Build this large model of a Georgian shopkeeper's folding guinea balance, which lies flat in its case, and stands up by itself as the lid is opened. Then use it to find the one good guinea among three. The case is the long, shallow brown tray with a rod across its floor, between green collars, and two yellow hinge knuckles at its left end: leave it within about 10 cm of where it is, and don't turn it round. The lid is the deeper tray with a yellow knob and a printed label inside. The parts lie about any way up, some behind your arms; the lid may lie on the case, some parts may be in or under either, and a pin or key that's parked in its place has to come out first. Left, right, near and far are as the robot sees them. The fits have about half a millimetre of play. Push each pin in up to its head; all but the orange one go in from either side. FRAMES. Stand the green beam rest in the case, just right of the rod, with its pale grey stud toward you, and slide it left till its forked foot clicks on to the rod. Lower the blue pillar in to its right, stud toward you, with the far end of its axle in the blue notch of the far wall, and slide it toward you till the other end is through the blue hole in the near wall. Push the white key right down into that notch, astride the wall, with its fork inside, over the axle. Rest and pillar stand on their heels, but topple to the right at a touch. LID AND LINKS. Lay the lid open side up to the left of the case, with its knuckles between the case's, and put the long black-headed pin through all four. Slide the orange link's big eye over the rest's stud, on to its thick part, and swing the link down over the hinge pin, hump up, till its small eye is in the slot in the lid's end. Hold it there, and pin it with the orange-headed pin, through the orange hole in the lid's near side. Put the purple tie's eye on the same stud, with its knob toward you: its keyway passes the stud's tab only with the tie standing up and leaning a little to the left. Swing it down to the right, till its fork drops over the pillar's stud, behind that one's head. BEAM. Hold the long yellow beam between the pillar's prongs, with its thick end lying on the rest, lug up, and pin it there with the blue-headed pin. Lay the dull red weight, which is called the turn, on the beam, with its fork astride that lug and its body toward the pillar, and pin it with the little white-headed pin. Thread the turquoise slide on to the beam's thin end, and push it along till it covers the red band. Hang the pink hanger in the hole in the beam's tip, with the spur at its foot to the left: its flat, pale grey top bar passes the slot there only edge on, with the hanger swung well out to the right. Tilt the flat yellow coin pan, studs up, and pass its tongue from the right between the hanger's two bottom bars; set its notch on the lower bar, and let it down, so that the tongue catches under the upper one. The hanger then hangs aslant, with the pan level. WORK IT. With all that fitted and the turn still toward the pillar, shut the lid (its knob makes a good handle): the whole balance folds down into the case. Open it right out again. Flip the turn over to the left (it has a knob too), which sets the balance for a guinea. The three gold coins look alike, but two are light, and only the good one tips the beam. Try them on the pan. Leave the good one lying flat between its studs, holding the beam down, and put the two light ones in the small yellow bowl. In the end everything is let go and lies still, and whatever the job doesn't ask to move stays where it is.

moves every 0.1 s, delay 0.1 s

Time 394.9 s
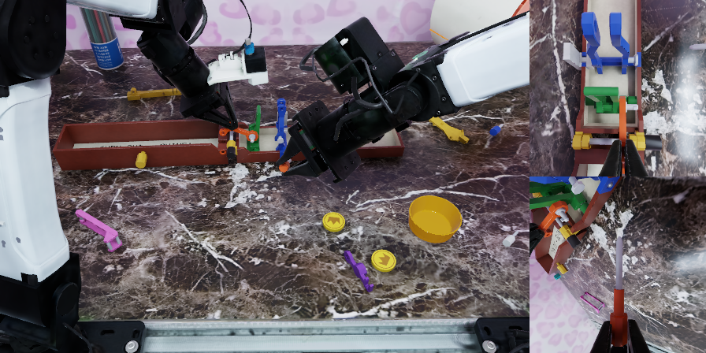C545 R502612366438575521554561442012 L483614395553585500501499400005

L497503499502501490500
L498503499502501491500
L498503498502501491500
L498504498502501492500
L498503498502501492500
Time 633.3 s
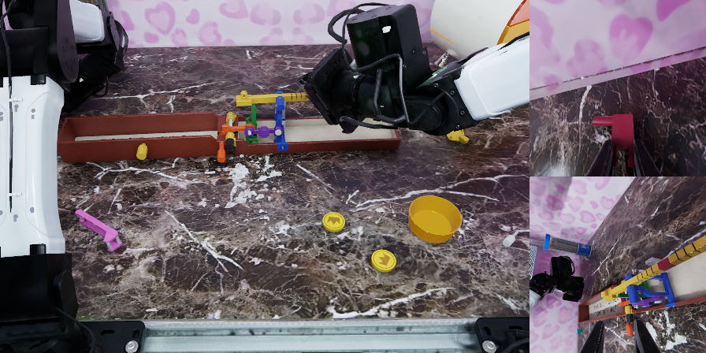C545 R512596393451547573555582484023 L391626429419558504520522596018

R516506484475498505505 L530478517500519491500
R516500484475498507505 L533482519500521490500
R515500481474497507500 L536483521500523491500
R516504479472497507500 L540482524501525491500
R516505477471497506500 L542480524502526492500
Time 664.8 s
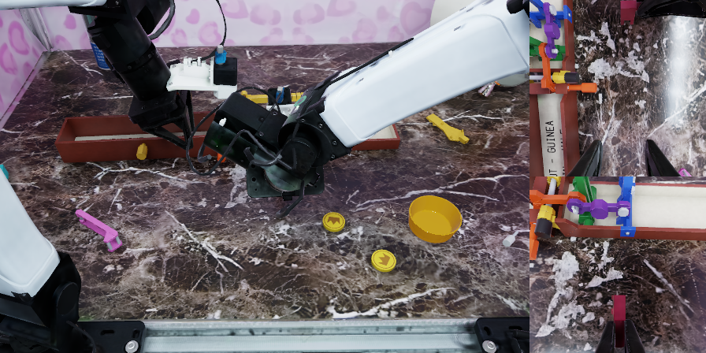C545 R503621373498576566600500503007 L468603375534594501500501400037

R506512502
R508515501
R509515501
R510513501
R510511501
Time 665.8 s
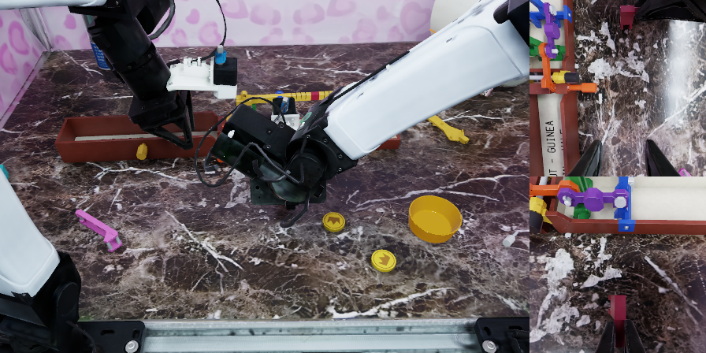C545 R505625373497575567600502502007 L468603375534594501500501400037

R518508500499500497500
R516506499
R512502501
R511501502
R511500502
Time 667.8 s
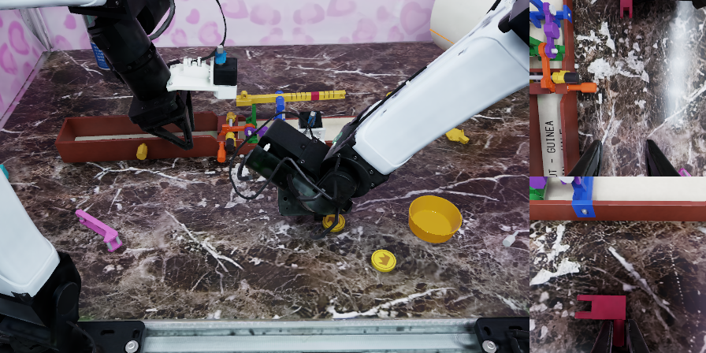C545 R514632373498575566600501501021 L468603375534594501500501400037

R509500499
R509500499
R509500499
R508500499
R505500499
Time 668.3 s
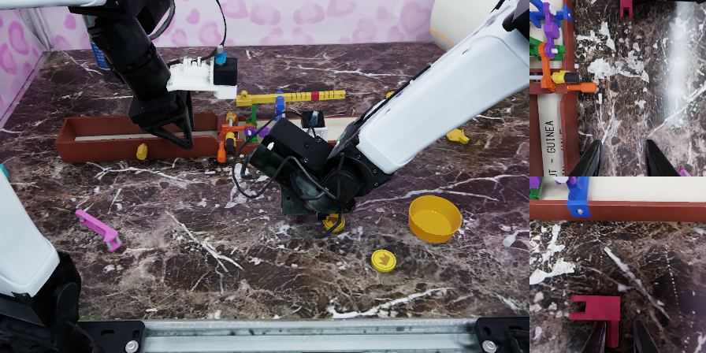C545 R516632373499575566600500502021 L468603375534594501500501400037

R502500499
hold
hold
hold
hold
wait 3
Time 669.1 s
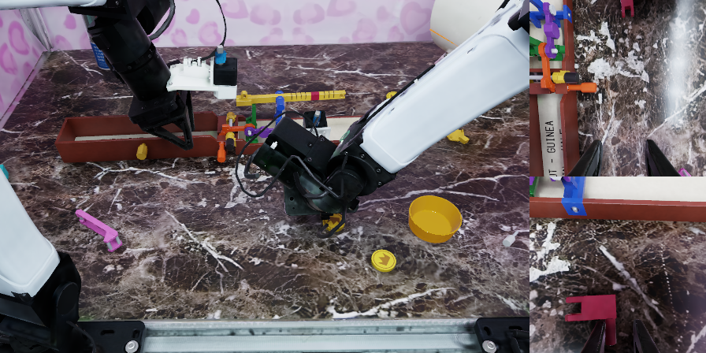C545 R517632373499575566600499502021 L468603375534594501500501400037

hold
R499496496
R498491492501500501500
R498484489
R497479487
R510476492499504502500
R523474499497508501500
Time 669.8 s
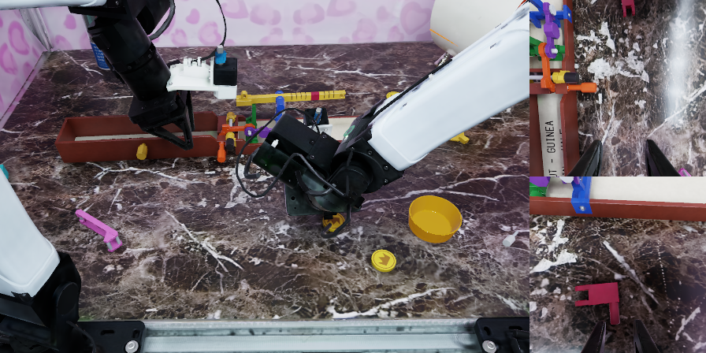C545 R517627369498576565600500504021 L468603375534594501500501400037

R536480506494511500500 L512505500
R543490509492513500500 L525511500
R546500508490513499500 L535515500
R534505502491509499500 L528514502500498501500
R532505499490508500500 L525517505500495501500
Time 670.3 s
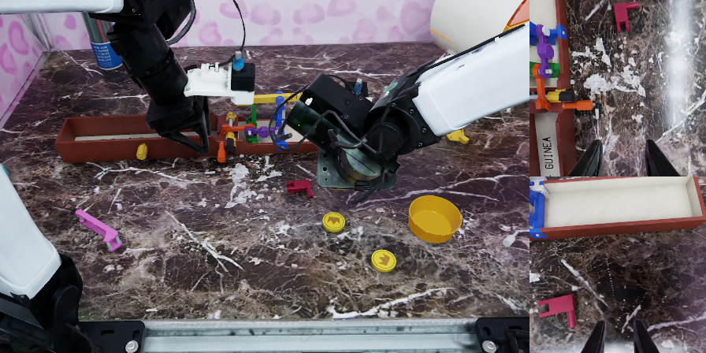C545 R533621373507581559599499489021 L477605373534594500497501400037

R534503498490509501500 L527518506500494501500
R540502498489511502500 L532520506500495501500
R531501499492508501500 L526517506499496501500
R530502494491508502500 L526517507500495501506
R532504491490508502500 L529516508500495501506
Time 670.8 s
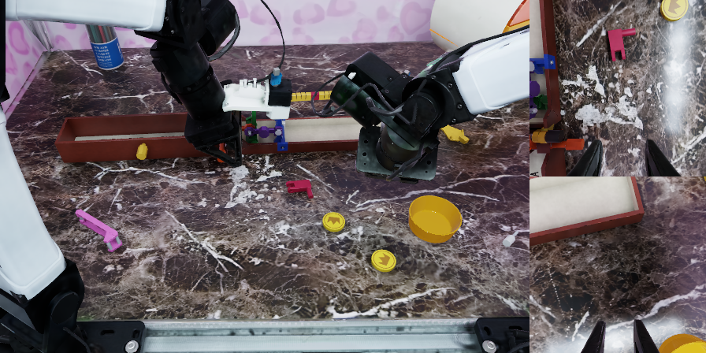C545 R546620373512586549597500476021 L487611372533594500499500400039

R538504489489510503500 L534517508501495500500
R540502488489511504500 L541518508501496500500
R537503484488511504500 L544516511503495499500
R534503482488510504500 L544514514503494499500
R534504478488511505500 L531509513503495499500
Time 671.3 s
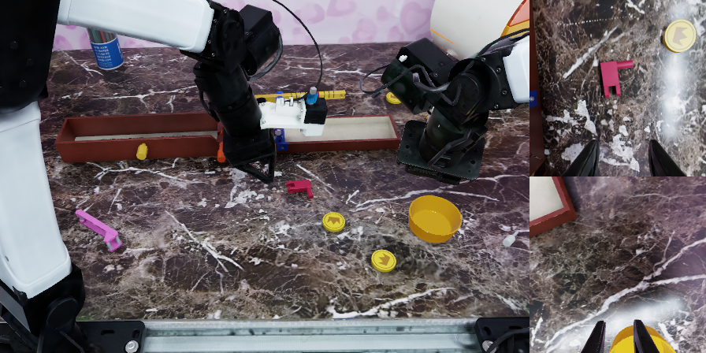C545 R563620368515592536591501459021 L501618371532595499501498400042

R534504474487512506500 L517504513503495499500
R527504476489510506500 L507500512503496499500
R525504472489510507500 L505499511503497499500
R524505469488511508500 L504500510502498500500
R518504474490509507500 L504500510
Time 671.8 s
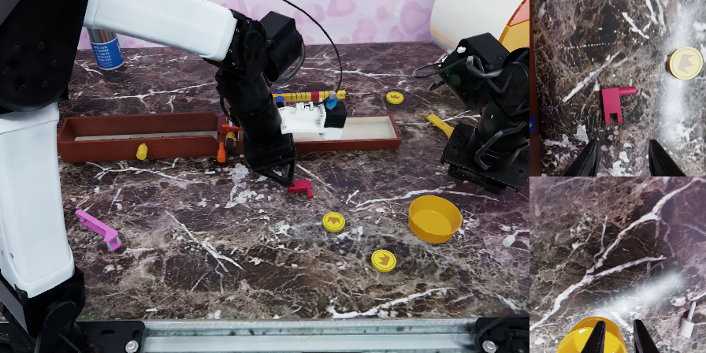C545 R575620360512597523582504443021 L504619372533595500503499400042

R515503473490510507500 L504500508
R511504474491509508500 L502501505
R511504474491509508500 L500502502
R508503480493506506500
R503502482494504505500
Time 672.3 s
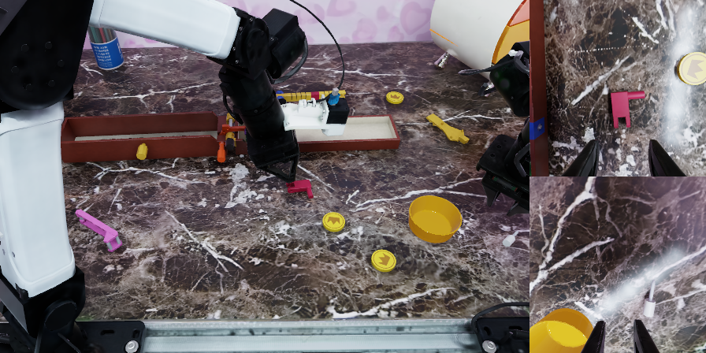C545 R582621351506599514571506430021 L505619373532595502504500400042

R501502484494504505500
R502502485495505505500
R502502486495505505500
R501503487495504504500
R501502488496503504500
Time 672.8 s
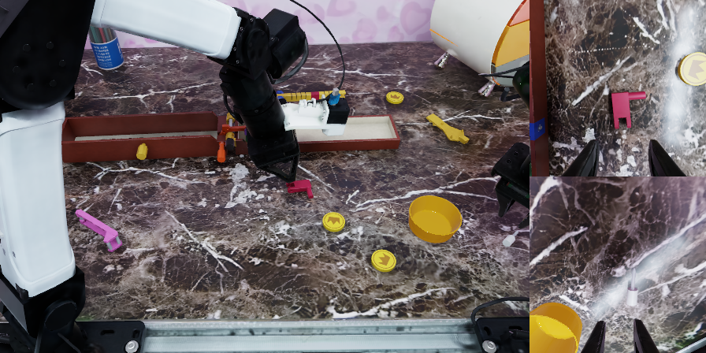C545 R583621346502599511566507426021 L506619374532595502504501400042

R501502488496503504500
R501502490496503504500
R499501493497501503500
R498502495497500502500
R498501497
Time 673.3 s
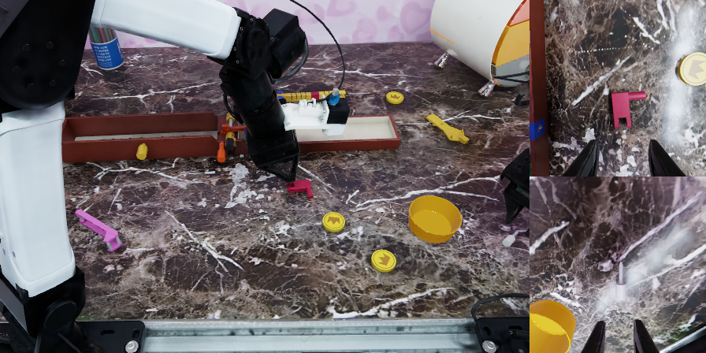C545 R584621344499600509563508423021 L506619374532595502504501400042

R499501497
R499501498
R499501498
hold
L501508500500496500500
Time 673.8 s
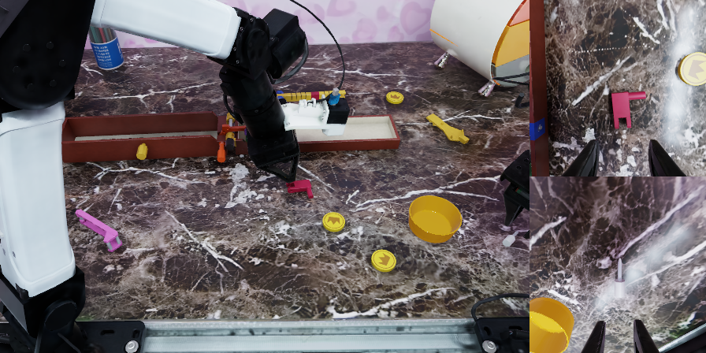C545 R584621343498600507563507423021 L506619374532595502504501400042

L502515500500493500500
L502517499500492500500
L501520496499494501500
L502518497499495501500
L502516497500496501500
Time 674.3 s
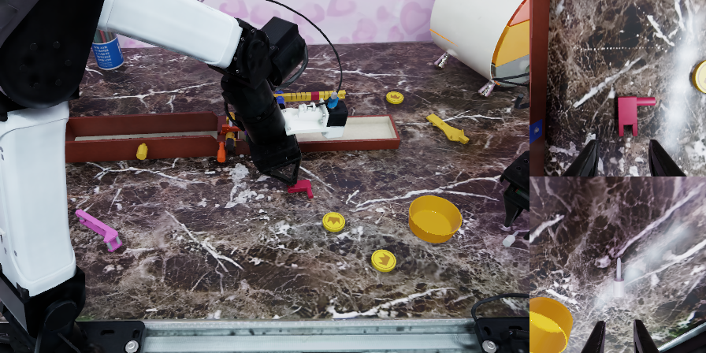C545 R584621343498600507563507423021 L506623375533594505512501401042

L502513496
L501512494
L502512494
L502514493
L502514493
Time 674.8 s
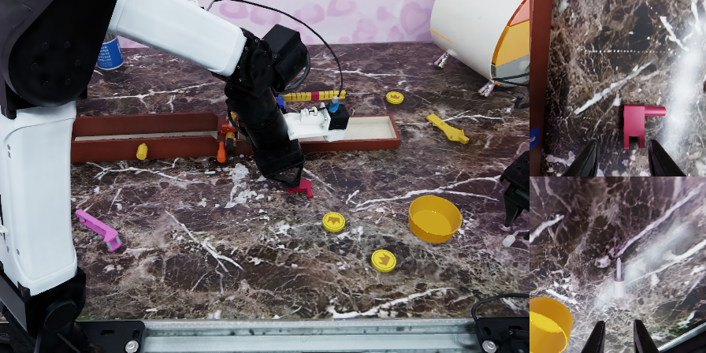C545 R584621343498600507563507423021 L507626376533594507514502401042

L501513493
L500510493
L499508492
L499507492
L499507491
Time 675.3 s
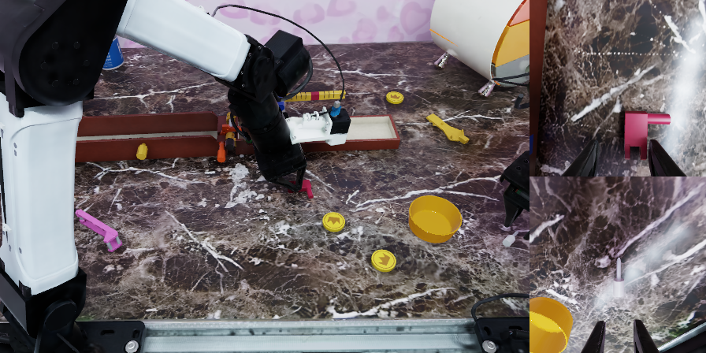C545 R584621343498600507563507423021 L508628376533594507515502401042

L499507491
L499507491
L498506493
L499503497
hold
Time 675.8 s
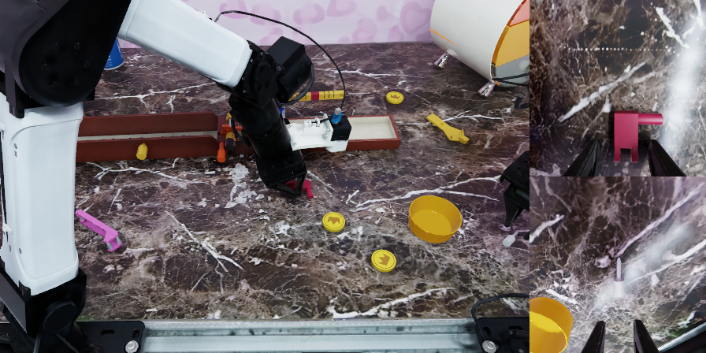C545 R584621343498600507563507423021 L508629374532595506514501401042

hold
L499500500500500500495
L500500499500500500495
L500500499499500500490
L500500500500500500490
L500499500500500500490
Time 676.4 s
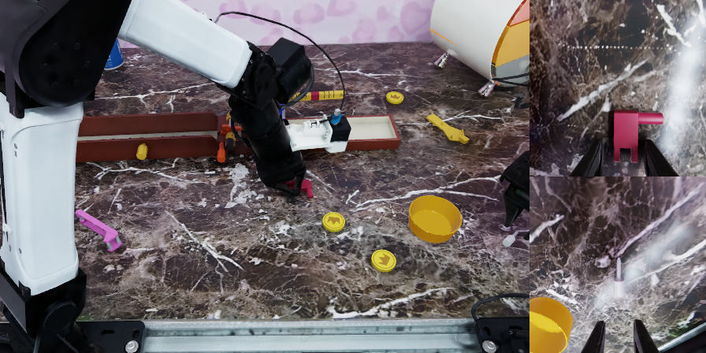C545 R584621343498600507563507423021 L508629374532595506514501401030

L500499500500500500490
L500499500500500500490
L500500500500500500490
L500499500500501500490
L500499500500500500491
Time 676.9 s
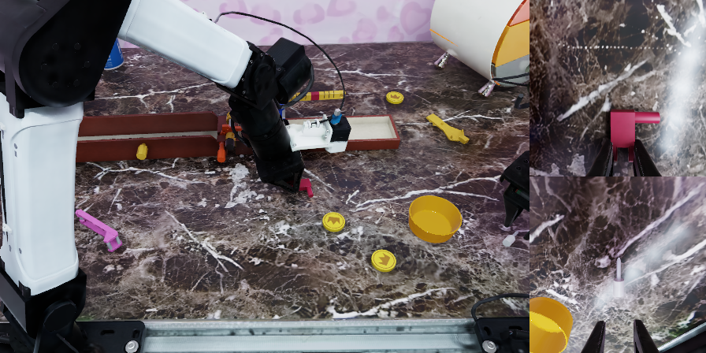C545 R584621343498600507563507423021 L508629374532595506514501401018

L500499500500500500495
L500500500500500500495
L500500500500500500495
L500500500500500500505
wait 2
R501508503499500501513
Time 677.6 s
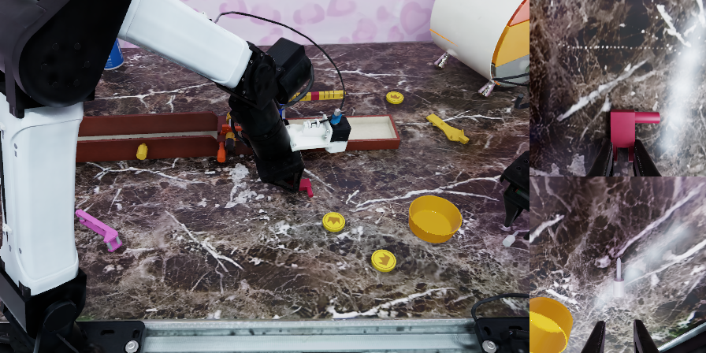C545 R584621343498600507563507423021 L508629374532595506514501401018

R503515504498499502513
R503516505498499502507
R501518503499498502500
R499516502500498502500
R499516501
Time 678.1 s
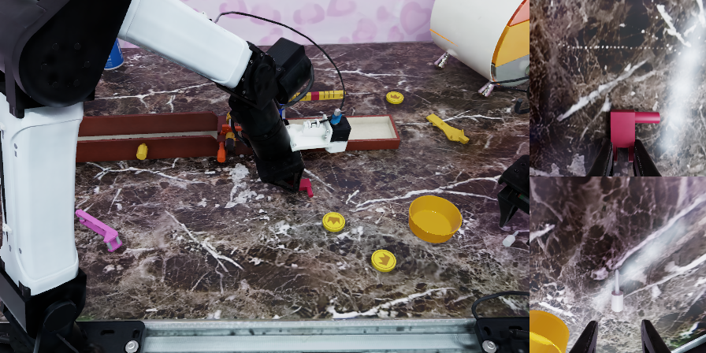C545 R585626344497600503563505423034 L508629374532595506514501401018

R498515501
R498514500
R497514500
R497513499
R498512499
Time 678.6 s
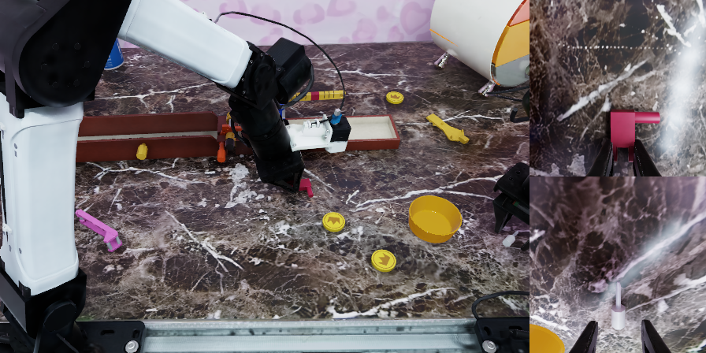C545 R585630345497600503563505423034 L508629374532595506514501401018

R498509499
R498507498
R498506497
R498506496
R498505496
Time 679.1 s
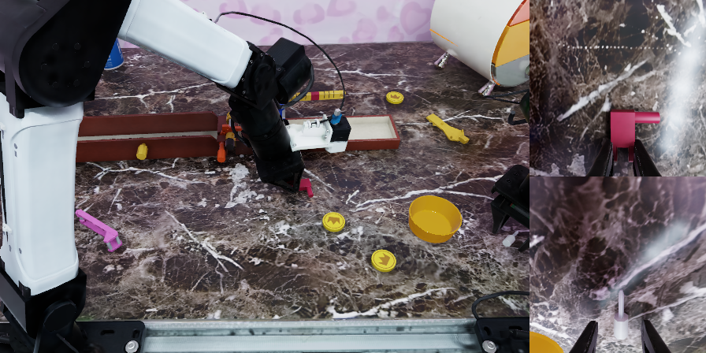C545 R585631345497600504563506423034 L508629374532595506514501401018

R498505496
R498504496
R499503498
hold
hold
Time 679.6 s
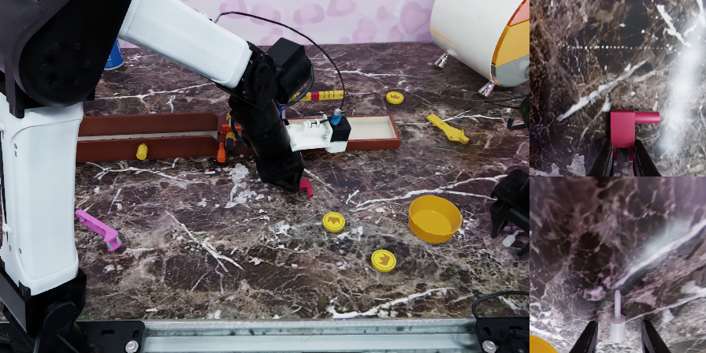C545 R584632344496600504563506423034 L508629374532595506514501401018

hold
hold
R500500499500499500495
R500500499500499500495
R500500499500499500490
R500499500500499500490
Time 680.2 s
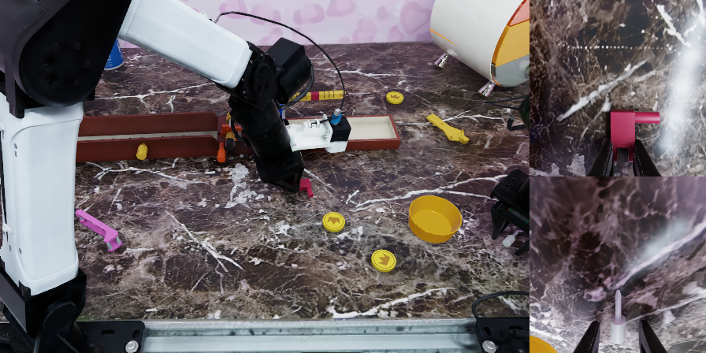C545 R584632344495600504564506423027 L508629374532595506514501401018

R500499500500499500490
R500499500500500500490
R500499500500500500491
R500499500500500500493
R500499500500500500494
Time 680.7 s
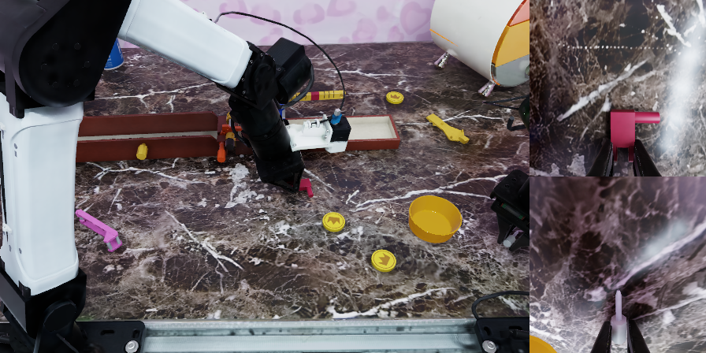C545 R584632344495600504564506423010 L508629374532595506514501401018

R500499500500500500495
R500499500500500500495
R500499500500500500495
R500499500500500500505
hold
hold
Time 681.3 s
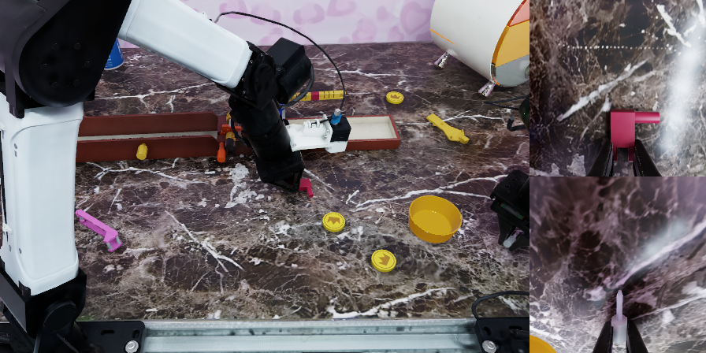C545 R584632344495600503564505423009 L508629374532595506514501401018

hold
R500500501500500500514
R500500501500500500508
hold
hold
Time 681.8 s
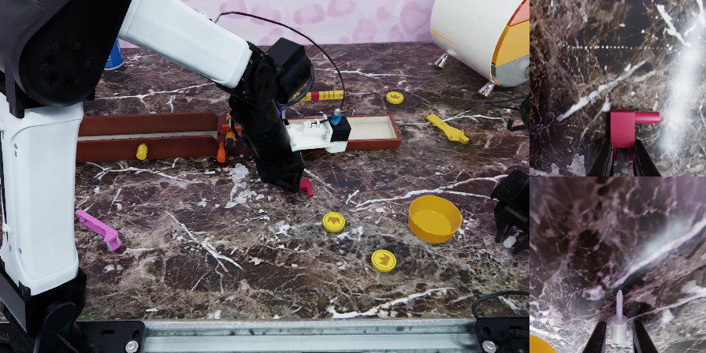C545 R584632344495600503564505423018 L508629374532595506514501401018

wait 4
R500501501
R500502501
R500502502
R500502502
R500501502
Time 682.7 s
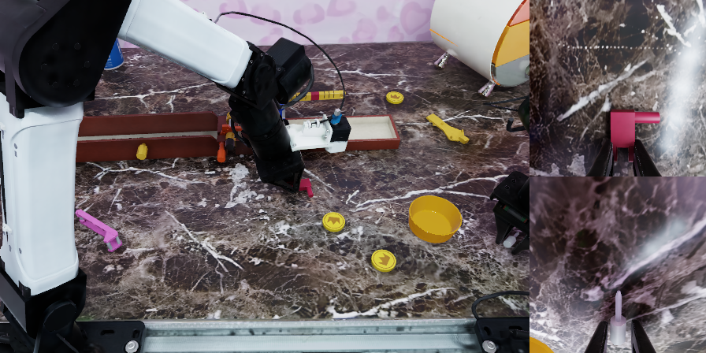C545 R584632344495600502564505423018 L508629374532595506514501401018

R500501502501500500495
R500501502501500500495
R500501502501500500492
R500501501501500500493
R500501501501500500495
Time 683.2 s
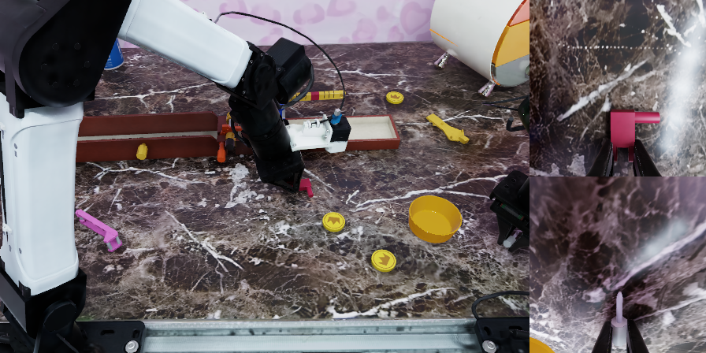C545 R584632344495600503564505423009 L508629374532595506514501401018

R500501500500500500495
R500501498500500500495
R500501498499500500505
R500501498
R500501498
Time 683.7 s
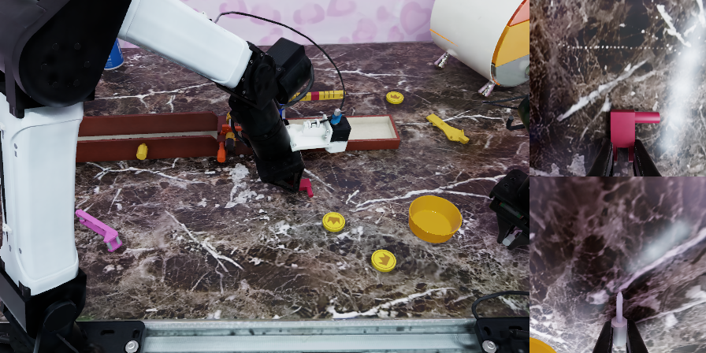C545 R584632345495600504564506423009 L508629374532595506514501401018

R500501498
R500501498
R500501498
R500501498
R500501498
R500501498
R500501498
R500501498
R500501498
R500501498
R500501498
R500487498 L499486500
R501474498 L498473501
R497458500502498499500 L496454504
R493447507505495498500 L496437508
R487459509506491496500 L494433518502501498500
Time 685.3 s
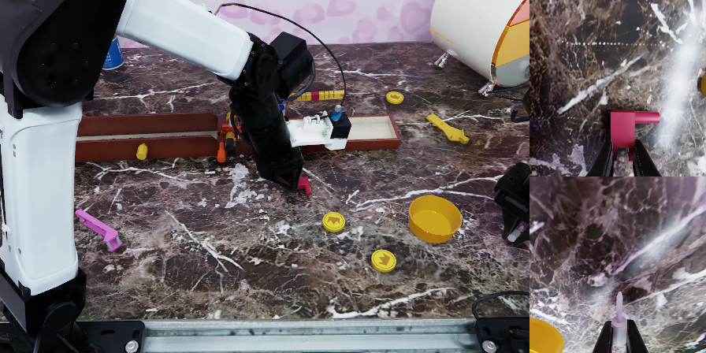C545 R583624345495600505566507425009 L507623374530595504514500401018

R484476506505490494500 L489440523
R485489505505491492500 L483454525499502500500
R487491509507492492500 L479465523497503501500
R488490515510492492500 L479472523496505501500
R487490519511493492500 L479478523495506501500
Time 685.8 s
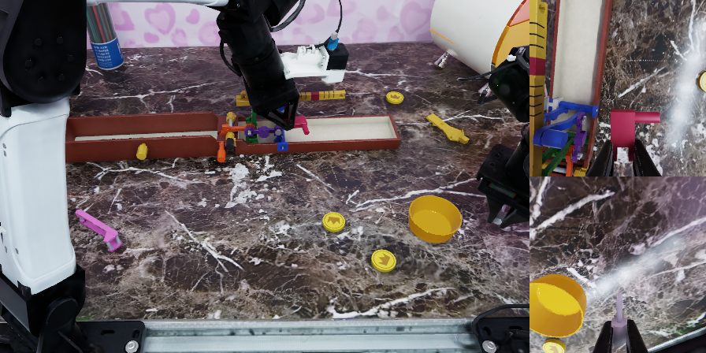C545 R576620345501600507580504440009 L504603388532594509514504401018

R484489522513492492500 L476481524495506500500
R482488525514491493500 L474482524495506500500
R483487526515492494500 L476485519496506499500
R480486528516491494500 L474492519496506499500
R476486529517488493500 L471499518496506498500
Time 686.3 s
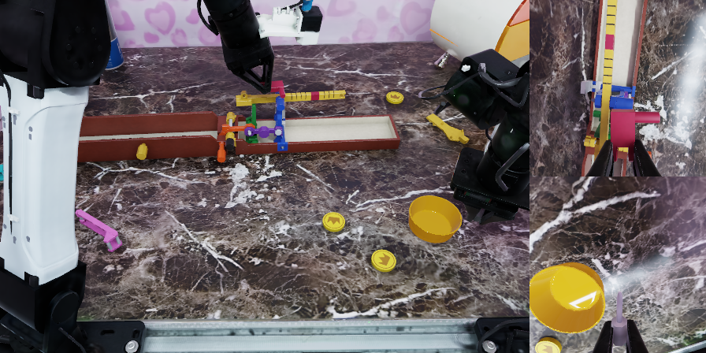C545 R569620348508599515590499456009 L495597401531595507511504401018

R472485531518486493500 L479501512496505498500
R471485532519485493500 L488500504497504497500
R470483533519485493500 L499496497497504497500
R468483533519484493500 L504494496498504496500
R467482533519483493500 L504494497499503497500
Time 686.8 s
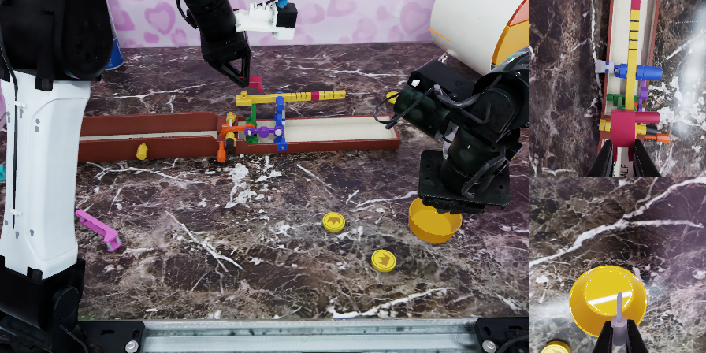C545 R560620353514595528597492479009 L488598405531595504509501400018

R467482532520482493500 L504495497499502497500
R467482531520481493500 L503497498499501497500
R466481531519481494500 L502497499
R464480532519481494500 L501498500
R463480532519481494500
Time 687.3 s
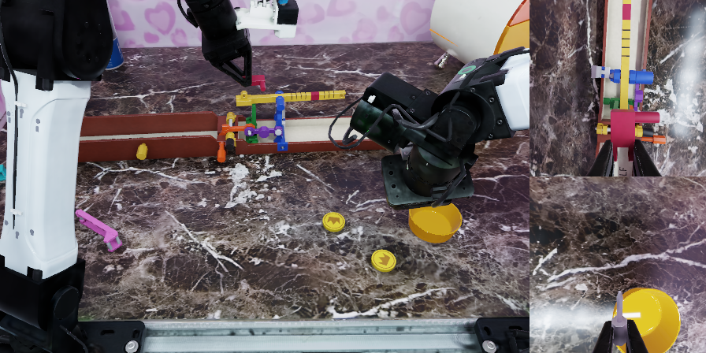C545 R550619360515588544598482503009 L489597404533594502506499400018

R462480531519480494500
R462479530519480494500
R461478529519480495500
R459477530519480495500
R459477529519480495500
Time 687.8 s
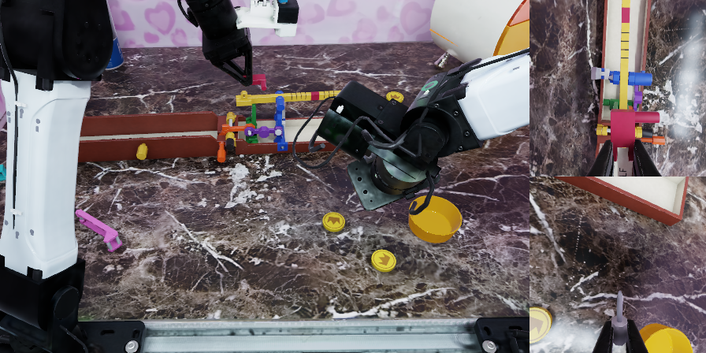C545 R539619366510580559591469527009 L490597404534594502506500400018

R458477529518480495500
R458476528518480496500
R457476528518480496500
R456475528519480496500
R455474527519479496500
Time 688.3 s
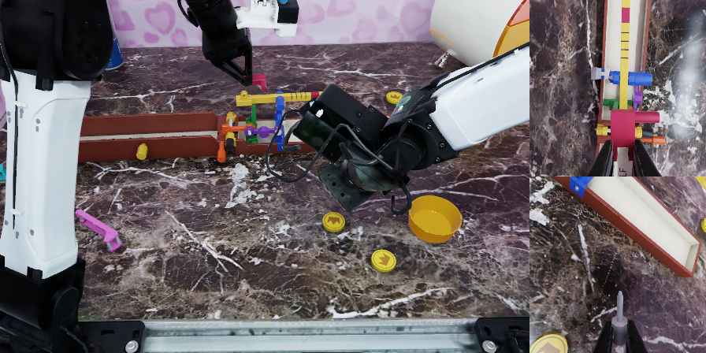C545 R528618373501572569576455546009 L490597404534594502506500400018

R454473527519479497500
R454472526518479497500
R454472527518480498500
R454472527518480498500
R456472525517481499500
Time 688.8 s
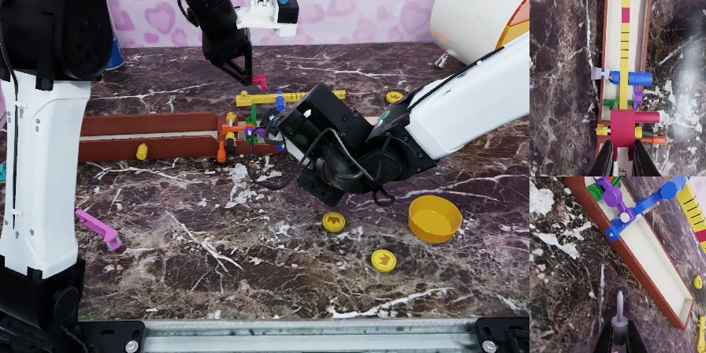C545 R517617379490563577555440558009 L490597404534594502506500400018

R459472523516482500500
R462472521514485502500
R469473517511489504500
R472474516510492505500
R475476515509493505500
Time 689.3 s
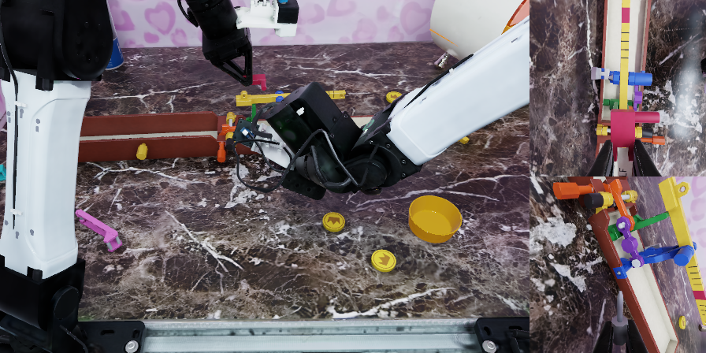C545 R508615382479558579538430561009 L490597404534594502506500400018

R476477515509493505500
R477478515508494505500
R477477515508494506500
R476476515508494506500
R479477513507495507500
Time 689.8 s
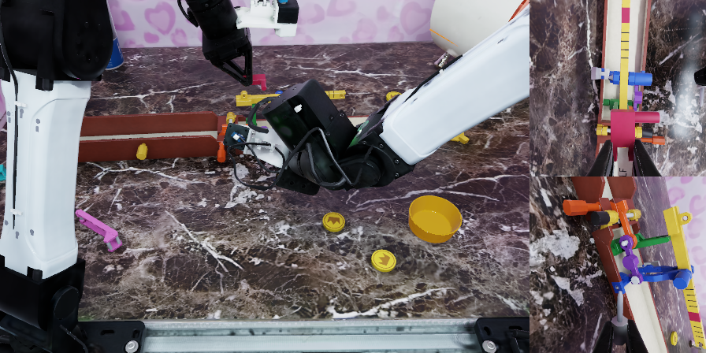C545 R504615384474555579530427561009 L490597404534594502506500400018

R482478512506497507500
R484478511506499508500
R485478511505500508500
R486479510505500509500
R487479510505500509500
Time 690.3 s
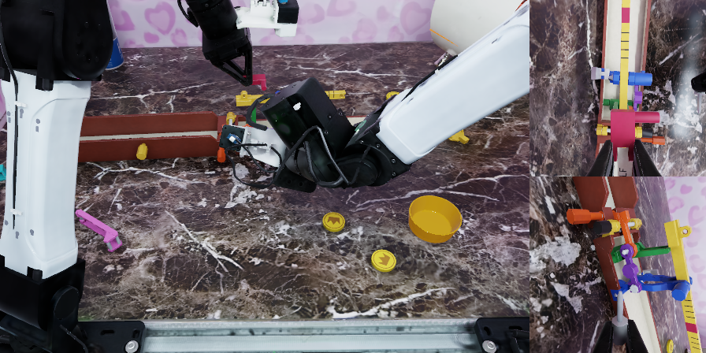C545 R502614385472554579528426561009 L490597404534594502506500400018

R489482509504500508500
R493487506503500505500
R496493503502500503500
R499498500
hold
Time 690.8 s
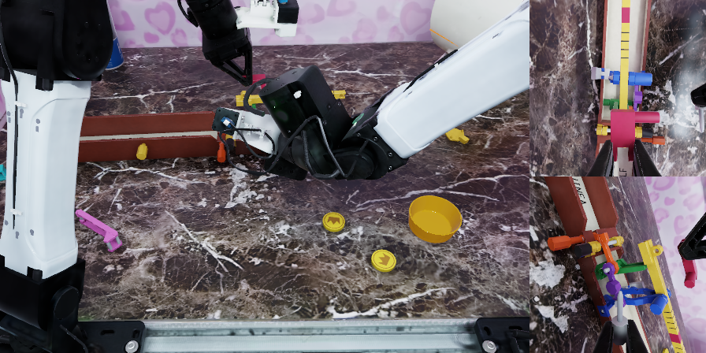C545 R499609388468548582533425557009 L490597404534594502506500400018

R501502499
R502503499
R502503499
R502503499
R502503499
R501502499
R502502499
R502503499
R502503499 L500502499
R501502499 L500504499501501500500
L499506499
L499505501503502499500
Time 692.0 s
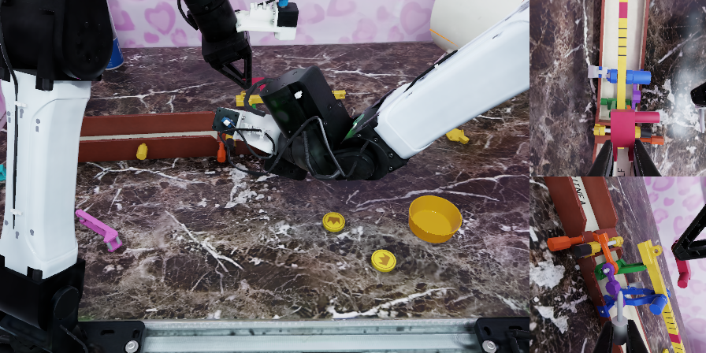C545 R499609388468549581533425557009 L489600403533595500506498400018

L500502503504502498500
L501499503505503497500
L501496503505502498500
L500496502503502498500
L500496501502501498500
